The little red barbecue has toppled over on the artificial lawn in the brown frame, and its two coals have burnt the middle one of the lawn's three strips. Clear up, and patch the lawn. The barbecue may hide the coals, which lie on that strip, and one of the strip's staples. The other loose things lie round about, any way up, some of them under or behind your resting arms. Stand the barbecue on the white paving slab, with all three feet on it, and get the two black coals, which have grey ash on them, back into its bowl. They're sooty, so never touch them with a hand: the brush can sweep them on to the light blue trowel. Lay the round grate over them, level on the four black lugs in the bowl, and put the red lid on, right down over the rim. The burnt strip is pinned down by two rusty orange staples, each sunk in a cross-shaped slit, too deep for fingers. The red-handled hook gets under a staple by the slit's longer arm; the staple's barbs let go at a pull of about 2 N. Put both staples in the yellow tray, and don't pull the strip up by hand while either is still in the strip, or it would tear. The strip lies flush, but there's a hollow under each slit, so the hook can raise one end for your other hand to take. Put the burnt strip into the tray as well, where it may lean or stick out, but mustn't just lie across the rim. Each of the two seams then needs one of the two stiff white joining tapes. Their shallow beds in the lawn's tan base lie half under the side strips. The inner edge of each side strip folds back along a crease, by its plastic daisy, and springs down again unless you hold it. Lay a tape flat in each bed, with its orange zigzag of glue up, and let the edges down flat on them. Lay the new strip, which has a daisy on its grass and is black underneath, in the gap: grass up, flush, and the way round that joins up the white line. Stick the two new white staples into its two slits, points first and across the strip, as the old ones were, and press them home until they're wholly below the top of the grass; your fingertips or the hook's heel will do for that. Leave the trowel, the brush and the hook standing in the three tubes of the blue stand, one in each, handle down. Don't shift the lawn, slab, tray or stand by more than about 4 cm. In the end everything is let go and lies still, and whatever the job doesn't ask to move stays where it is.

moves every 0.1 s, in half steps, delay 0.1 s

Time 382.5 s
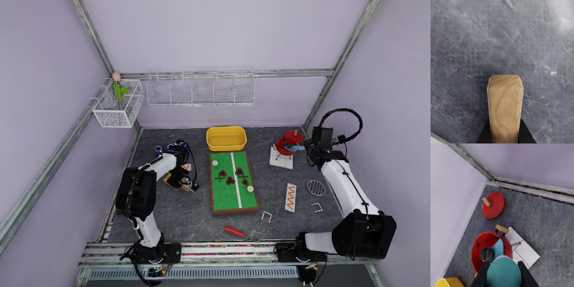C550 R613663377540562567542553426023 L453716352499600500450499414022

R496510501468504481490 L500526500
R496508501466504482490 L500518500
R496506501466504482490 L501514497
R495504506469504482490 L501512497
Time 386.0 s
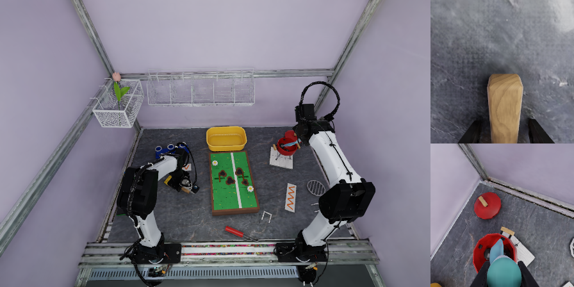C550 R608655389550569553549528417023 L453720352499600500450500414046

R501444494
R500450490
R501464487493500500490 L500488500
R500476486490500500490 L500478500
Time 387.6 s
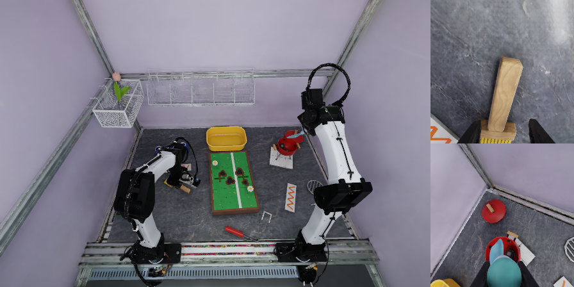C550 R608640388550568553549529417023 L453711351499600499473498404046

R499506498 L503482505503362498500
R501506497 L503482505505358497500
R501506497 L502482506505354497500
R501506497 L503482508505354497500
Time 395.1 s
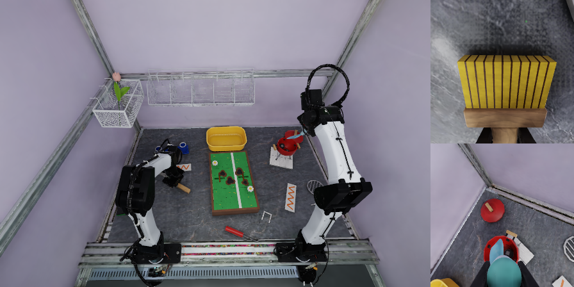C550 R608641388550569553549528417023 L447720356501600501549499587022

L499500498501502502479
L500500500500500500479
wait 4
L499488498
L499476498
L498454501501502502490
L498432504504504502490
L490424521518510505490
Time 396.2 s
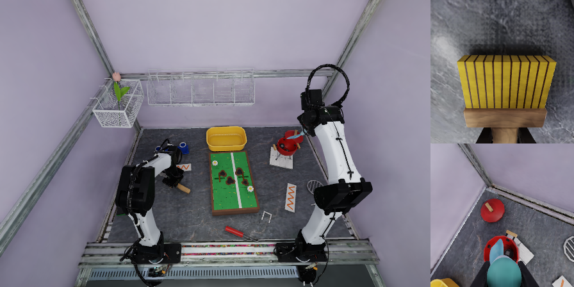C550 R608641388550569553549528417023 L447719355501600499549500587022

L482424531529516507490
L473430542538522513490
L465440552545524516490
L463448559548526521490
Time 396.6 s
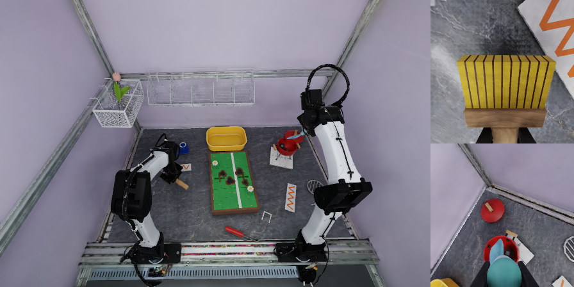C550 R608641388550569553549528417023 L446710359499599510555492583022

L463448564551528521490
L463442571553528525490
L463436578557526527490
L461432582559524530490
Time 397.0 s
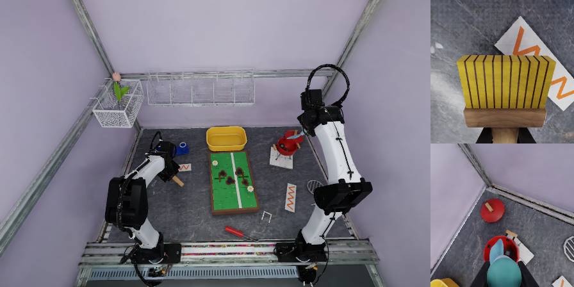C550 R608641388550569553549528417023 L441707365494596528566483573022

L462430584560522532490
L461426585560520534490
L460420587561520536490
L460414590562516538490
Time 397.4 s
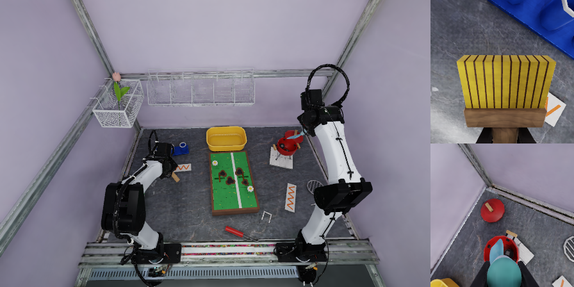C550 R608641388550569553549528417023 L436704372487587548576478561022

L459408589562514538490
L459404589563512539490
L460400587563510539490
L461398585563506539490
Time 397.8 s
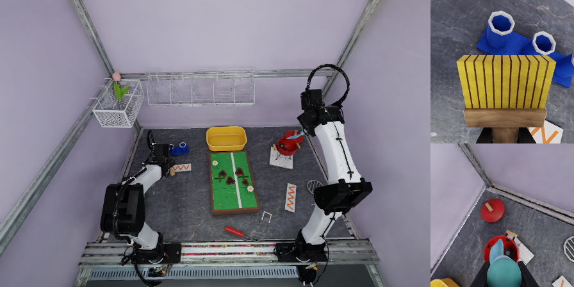C550 R608641388550569553549528417023 L431700381479573565584479550022

L462398584561504541490
L460404580559500540490
L460412576554498541490
L459412571554494541490
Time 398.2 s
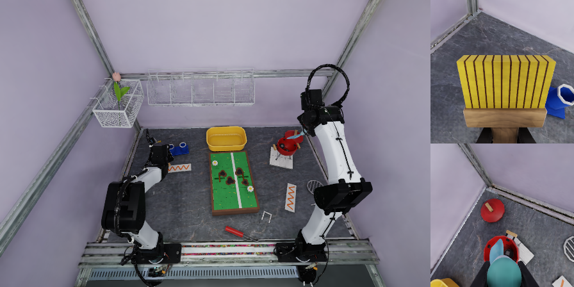C550 R608641388550569553549528417023 L426693391471554579589484543021

L459408569554492541490
L461402567554490541490
L461400563554488541490
L461394560554486536490
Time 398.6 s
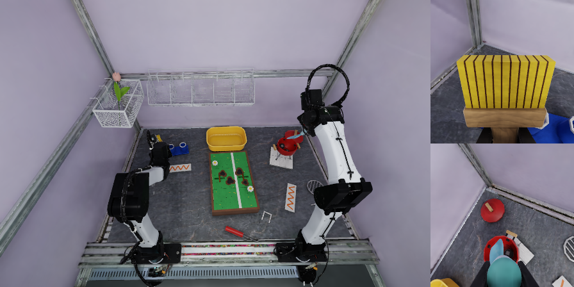C550 R608641388550569553549528417023 L421690399462536585590494543021

L463386559554486533490
L468390553553486529490
L473404545550488527490
L481420530540490519490
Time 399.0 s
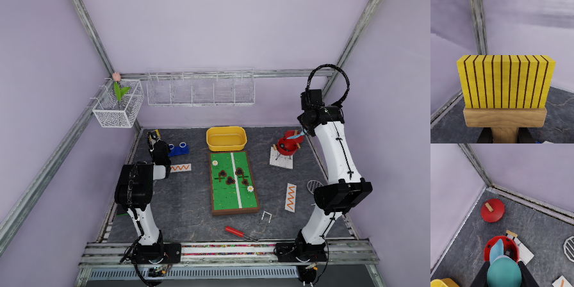C550 R608641388550569553549528417023 L417686407454517587589502546021

L487436516532494512490
L492440510529496507490
L494450509525496505490
L496462508522498504490
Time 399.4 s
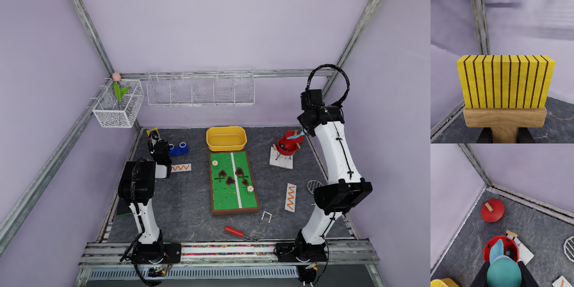C550 R608641388550569553549528417023 L415684409452509587588503548021

L496466508519498504490
L497466507521498503490
L497466507520498501490
L498464504518498502490
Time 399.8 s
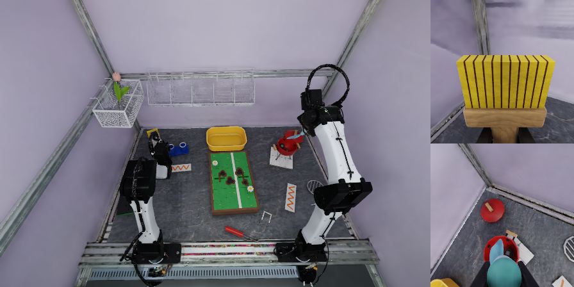C550 R608641388550569553549528417023 L415686409451507587587503549022

L498464504517498500490
L498464504516498502490
L498464504516498502490
L499462506516500502490
L499464506516500502490
L499464506516500502490
L499464506516500502490
L499464506516500502490
L499462506516500502490
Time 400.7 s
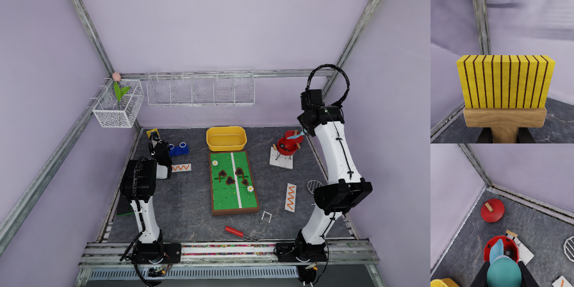C550 R608641388550569553549528417023 L415686409451507587587503549022

L499466506516500502490
L501470504513500501490
L501474504510500500490
L501476504508500502490
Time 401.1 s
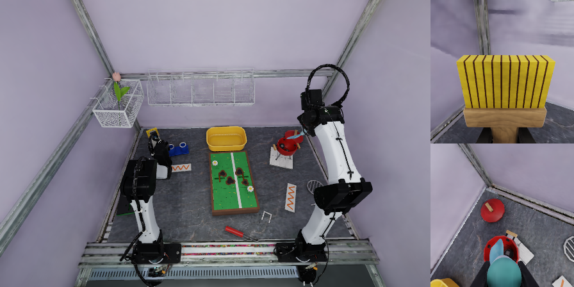C550 R608641388550569553549528417023 L415684409451504587587501549022

L501478504508500502490
L501478504508500502490
L501478504508500502490
L501478504507500500490
L501480504507500500490
